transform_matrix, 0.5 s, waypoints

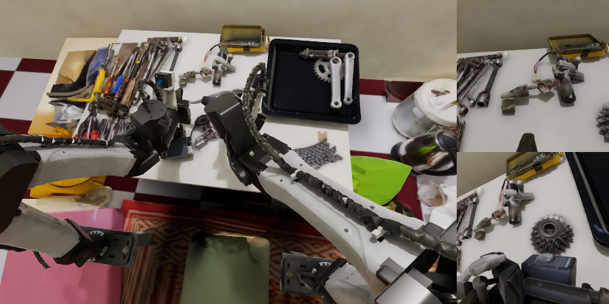R 380 -45 145, 81 15 -56, -11 -91 -40, 77. L 436 124 117, 96 -5 -27, -6 -100 -4, 0. Camera 102 -84 618, 32 9 -94, 12 -99 -6
right matrix: 0.572 -0.109 0.813 0.380 -0.389 -0.909 0.152 -0.045 0.722 -0.403 -0.562 0.145; gripper: 0.077
left matrix: 0.263 -0.058 0.963 0.436 -0.051 -0.998 -0.046 0.124 0.963 -0.037 -0.265 0.117; gripper: 0.000

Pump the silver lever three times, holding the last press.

right matrix: 0.564 -0.103 0.819 0.380 -0.415 -0.893 0.173 -0.042 0.714 -0.437 -0.547 0.151; gripper: 0.037
left matrix: 0.227 -0.057 0.972 0.440 -0.026 -0.998 -0.052 0.121 0.974 -0.014 -0.228 0.106
